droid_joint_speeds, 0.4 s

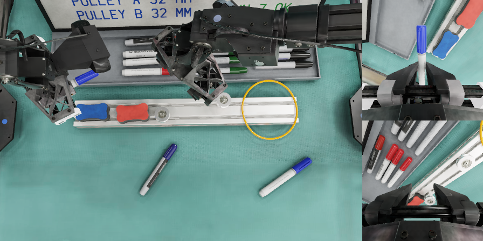R joints -9 22 0 1 60 127, 69 0 101, 1 13 -99, -72 -69 -10, 45. L joints 5 -15 44 9 63 -27, 51 239 113, 14 5 -99, -88 -46 -14, 13. Camera -130 1 681, 20 0 -98, 0 -100 -1

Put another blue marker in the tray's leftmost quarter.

[0.03, -0.10, 0.15, 0.07, -0.02, -0.43, 0.31, 0.40, 0.09, -0.05, 0.12, -0.15, 0.71, 1.00]
